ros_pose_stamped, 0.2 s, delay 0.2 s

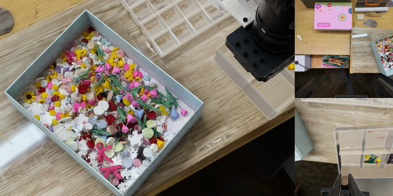R 240 -199 94, -4 2 -100, 13 -99 -2, 13. L 273 278 313, 46 2 -89, 2 -100 -1, 95. Camera 58 74 844, 27 -15 -95, -50 -87 0
right_pose: {position: {x: 0.2400, y: -0.1987, z: 0.0938}, orientation: {x: -0.998, y: -0.064, z: 0.017, w: 0.010}}
right_gripper: {position: 0.0130}
left_pose: {position: {x: 0.2730, y: 0.2782, z: 0.3125}, orientation: {x: -0.972, y: -0.009, z: -0.237, w: 0.006}}
left_gripper: {position: 0.0946}

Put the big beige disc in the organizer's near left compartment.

right_pose: {position: {x: 0.2223, y: -0.2136, z: 0.0476}, orientation: {x: -0.996, y: -0.067, z: 0.066, w: -0.001}}
right_gripper: {position: 0.0111}
